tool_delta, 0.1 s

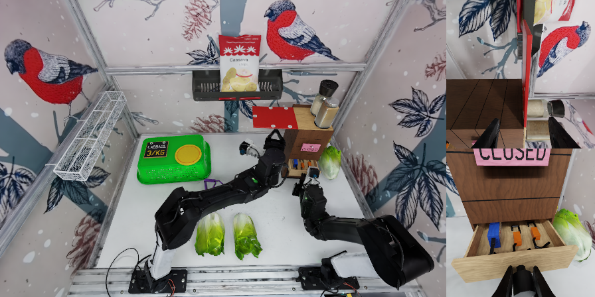R 343 748 486, 23 18 96, 97 -1 -23, 22. L 184 552 531, 25 0 97, 0 -100 0, 51. Camera 884, -1 75 66, 100 1 0

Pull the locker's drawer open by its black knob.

R486512467496498499478 L500500500500500500501
